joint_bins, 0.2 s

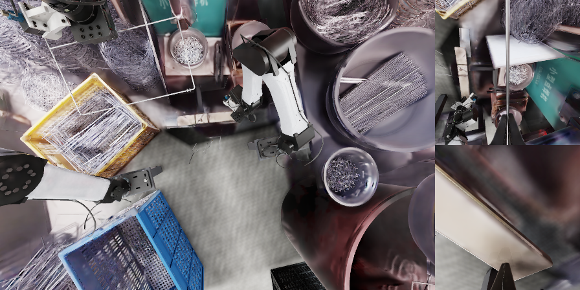R joints 22 153 37 27 0 -12, 193 -231 155, 2 1 -100, 55 -83 0, 0. L joints -27 110 115 -79 -3 -116, 376 131 619, 26 -7 -96, 96 0 26, 4. Camera 59 -12 974, 0 -8 -100, -25 -97 8

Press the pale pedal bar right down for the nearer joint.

128 128 128 128 128 128 0 128 129 129 127 128 128 0
